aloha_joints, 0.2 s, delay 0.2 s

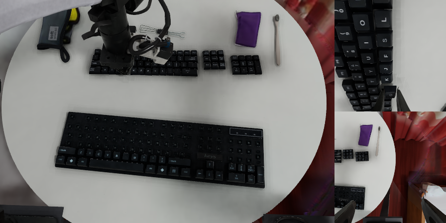R joints -13 78 98 -84 -7 -11, 280 -354 296, 46 2 -89, -1 -100 -3, 92. L joints -29 127 101 -65 1 63, 370 109 30, -1 1 -100, -100 2 1, 16. Camera 26 -13 535, 42 3 -91, 3 -100 -2
[-0.499, 2.216, 1.760, -1.139, 0.009, 1.092, 0.17, -0.229, 1.370, 1.713, -1.465, -0.114, -0.183, 1.00]

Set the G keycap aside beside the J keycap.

[-0.571, 2.141, 1.778, -1.178, 0.009, 1.018, 0.14, -0.229, 1.370, 1.713, -1.465, -0.114, -0.183, 1.00]
